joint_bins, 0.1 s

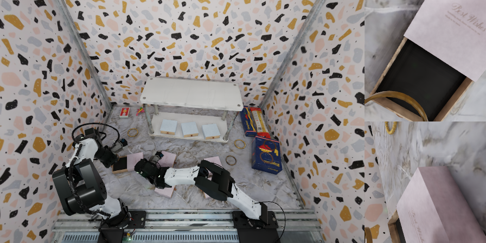R joints 71 139 96 8 25 97, 268 268 47, 64 57 -52, -27 -46 -84, 1. L joints 26 87 58 -56 12 70, 260 389 86, 17 -17 -97, -70 -72 0, 4. Camera -117 52 870, 64 -2 -77, -1 -100 2

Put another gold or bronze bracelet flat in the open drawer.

128 128 128 128 128 128 8 128 127 126 128 128 129 0
